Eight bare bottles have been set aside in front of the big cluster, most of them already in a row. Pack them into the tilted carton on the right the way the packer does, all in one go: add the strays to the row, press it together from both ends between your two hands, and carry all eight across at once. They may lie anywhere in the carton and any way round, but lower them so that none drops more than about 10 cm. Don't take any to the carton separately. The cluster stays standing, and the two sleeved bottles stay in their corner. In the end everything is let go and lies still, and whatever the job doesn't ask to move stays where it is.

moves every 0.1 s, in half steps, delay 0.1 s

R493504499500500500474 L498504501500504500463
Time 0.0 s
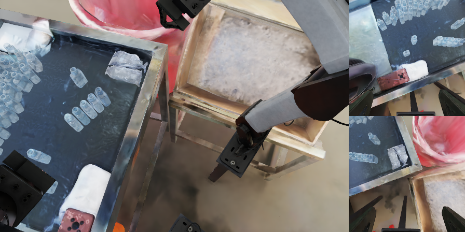C568 R501609352461589524556502583092 L435606257460588527558501581092

R486508498500500500474 L495510503497508499463
R469518500500502500488 L490520507495518498483
R453524499 L486528512495526498500
R438536497 L479538515492536497500
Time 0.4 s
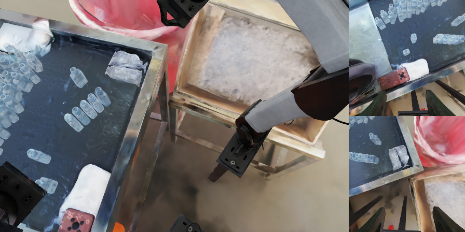C568 R498610351460589524555502584067 L435608257463589527561502579056

R431540497500506500500 L477542516492540497500
R447532497500508500500 L480532514495536498500
R448534499500510500500 L482530513496536500500
R440534501501510502500 L480530514496538500500
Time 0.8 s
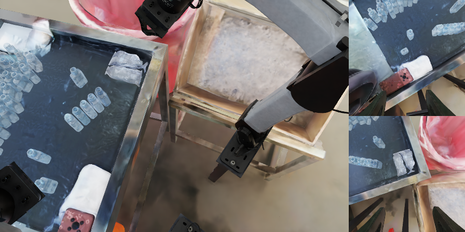C568 R487616351460589524554502584067 L432615259470591527574504568056

R441534498501508502500 L482530513496536500500
R438540497500508500500 L480534514496536500500
R434538497500508500500 L480534514496538500500
R436536497500508500500 L482530513496536500500
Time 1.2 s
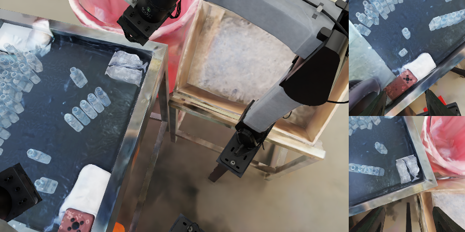C568 R477622350459588525554501584067 L430621261477593528584505554056

R436540497500508500500 L479534513495536498500
R432538498501510502500 L478536513495538498500
R436536497501508502500 L479532513496536500500
R434538497501508502500 L478534513496538500500
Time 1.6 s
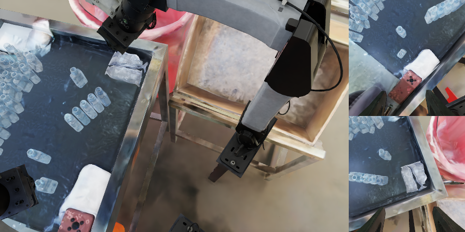C568 R467628350460588525555501584067 L428626262483595527591504541056

R428534498502508504500 L476534514496538500500
R435526499502508504500 L478532513497534499500
R430522499503508505500 L476532514497538499500
R419510503504508509500 L475530517496542502500
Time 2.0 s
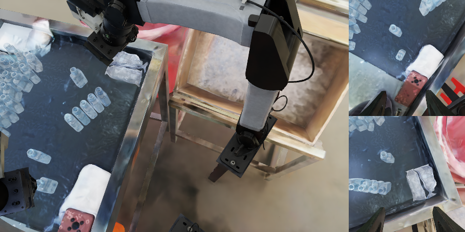C568 R458638348463590524555501583067 L425633263491596525597503524056

R428498503505506511500 L475522517499536503500
R427502501505506511500 L471522519499538503500
R420506502505506511500 L466522522498542505500
R429498502505506511500 L470516520499534507500
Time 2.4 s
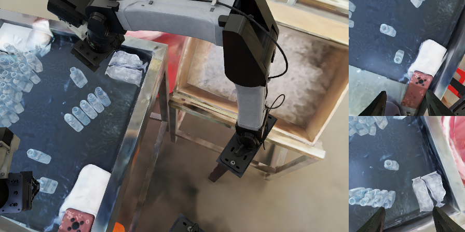C568 R447645348463589525556500583067 L423641264500598521600499505056

R431508501504506509500 L471524519498536505500
R428508503505506511500 L470524520496538506500
R437500503505506511500 L471520519496532506500
R446508500504504507500 L472524516496528506500
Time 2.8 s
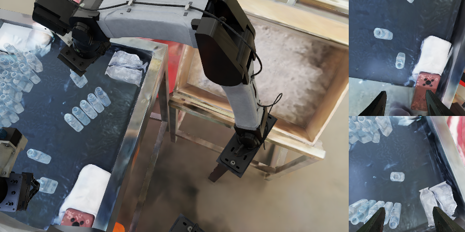C568 R439649348462589526557500582067 L421646266504598519600497491056

R450504503504504509500 L474522515499524507500
R449504505505504511500 L476524514499522507500
R459500503504504509500 L481516512500516504500
R465498502504504509500 L487518509500512504500
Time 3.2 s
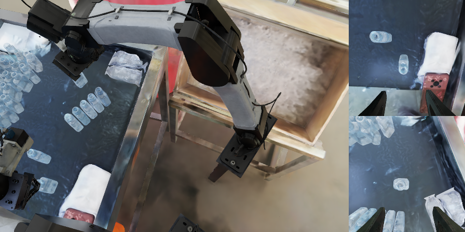C568 R434655348463589527557499582067 L418651267506598517598497480056

R466494504503504510500 L489518510500510504500
R469494505503504510500 L493522508499508503500
R470498504502504508500 L499526507499506498500
R470496504502504508500 L498526505
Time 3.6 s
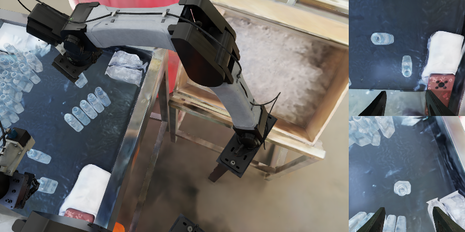C568 R432658348462589527557499582067 L417654268505598517597499476056

R472498503502504508500 L498524505
R472498503503504510500 L498524505
R475494504504504509500 L498520505
R480494501503504505500 L500516504
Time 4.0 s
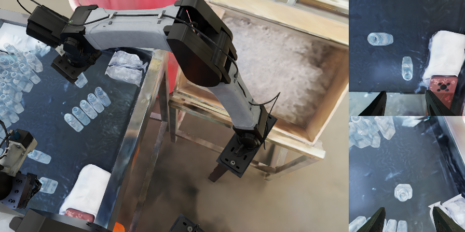C568 R430659349461588527557500582067 L416656268505598517597499475056

R487498500 L500512504
R484496499 L498510505
R484492499 L498508505
R484492499503502505500 L498508505
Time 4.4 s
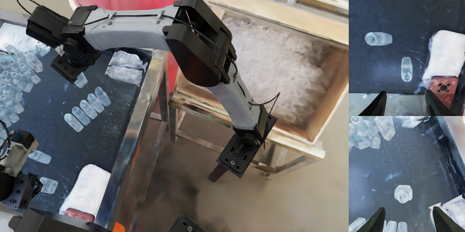C568 R430660349461588528558500582067 L417657268506598516597498475056

R484490499503502505500 L500506504
R487486500503502505500 L500504504
R490488503
R495494503
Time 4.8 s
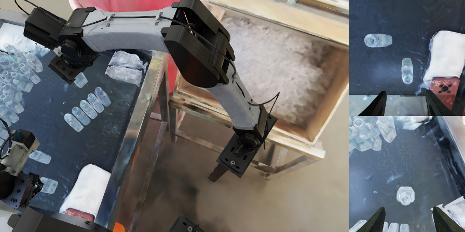C568 R428659349461587529559500581067 L417658268506598516597498474056

hold
hold
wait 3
R498512501 L500512500
R496526500500502500500 L501526502
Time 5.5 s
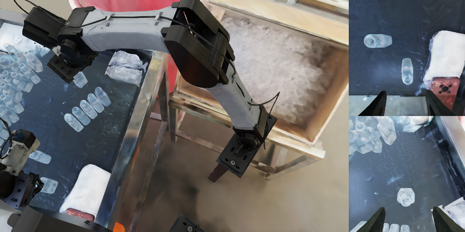C568 R427659349460587529559500581067 L416658269506598516597499474056

R496548502499504498500 L509546500499496498500
R500570500497506495500 L512560501499494498500
R508580498496504493500 L513562500498494496500
R514586497496502488500 L511558499497494495500
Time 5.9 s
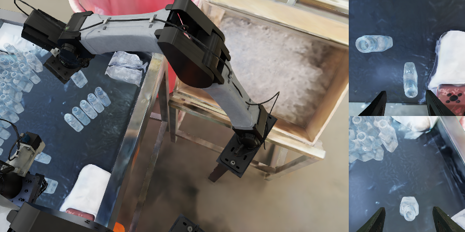C568 R423662351456584531560502580067 L416666270504598517596501474056

R519576497496502488500 L509548500497494495500
R517564498497500490500 L506540499498494496500
R521546496497500490500 L506524499
R522536495497500490500 L505512497
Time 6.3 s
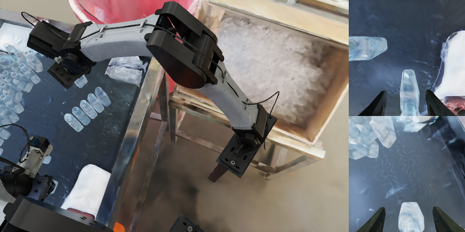C568 R422670351457585531561502579067 L417674270505598517597500474056

R522530495497500490460 L505504497499496498460
R522528495497500490460 L504502496499496498460
R522528495497500490481 L504502496499496498482
R522528495497500490494 L504502498499496498494
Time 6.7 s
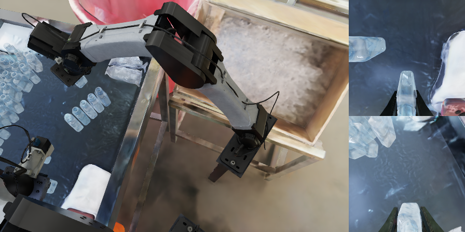C568 R422670351457585531561502579032 L417675270505598517597500474022

R522528495497500490495 L504502498499496498494
R522528495497500490495 L503502496499498498494
R522518495498500492468 L503494496499500498479
R522506495498500492490 L504488498
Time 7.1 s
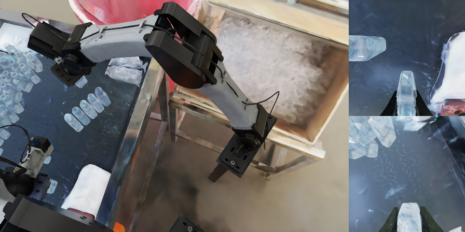C568 R422670351457585531561502579032 L417675270505598517597499476021

R525486496497498490490 L502470499
R529464499498494492490 L500452500
R536452504499484494490 L500440504502494504490
R535440512500474500490 L488428515504488512490
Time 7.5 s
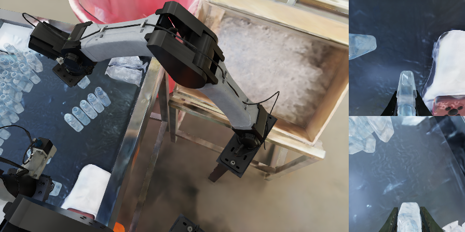C568 R425670350461587530560500580032 L420674269510598515597494476021

R541438515500460504490 L493432521504478513490
R547434519501452506490 L496438529504470513490
R540434513501446511490 L500448531504462513490
R532434506502440513490 L505460531503458510490
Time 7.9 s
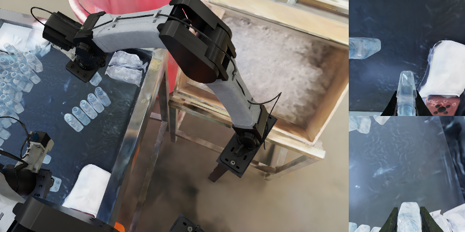C568 R433670352462590524550498586032 L421670271508599515599494484021

R528438497502438513490 L507470532502454508490
R526440494502436513490 L507474532502452508490
R527442491502436513490 L505474536504452507490
R528446488500436513490 L501472538504452507490
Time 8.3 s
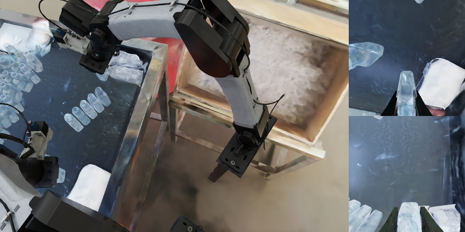C568 R440667354457590511524500597032 L424668277503599515600496507021

R526450485500438513490 L496470540504450507490
R526452480500438513490 L494472541502450508490
R524456477502438513490 L488470547502450508490
R524458477503438514490 L481470552503450510490
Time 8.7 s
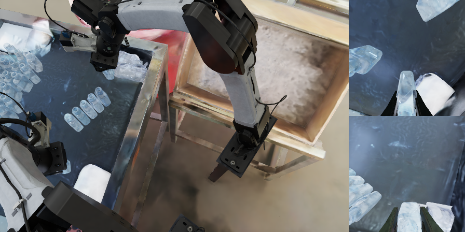C568 R445666353456590497497502600032 L427668283500599514596496529021

R521458476501438515490 L473470558504450509490
R521460476500438513490 L470476560504450507490
R517462476501440515490 L468482561502450508490
R510464479504440516490 L468480561502452508490
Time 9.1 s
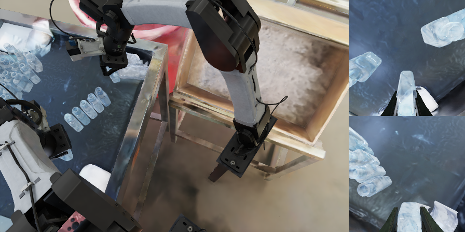C568 R450665349459589482469504595032 L426667291496599514587496549021

R503468479504440516490 L468480556502454508490
R497472477502442517490 L466480553501458506490
R487480475500444518490 L469486545501464506490
R483482471500444518490 L471492541501470506490
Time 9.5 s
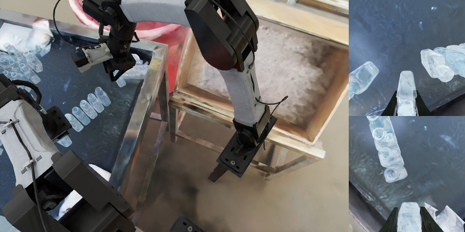C568 R454666344466589471445506583032 L424667301492599513575497566021

R478492475500454518490 L478504531501478506490
R478496478501464520490 L480510523501484506490
R477492480499474516490 L483506515501490506490
R479494481496482515490 L482504513502494508490
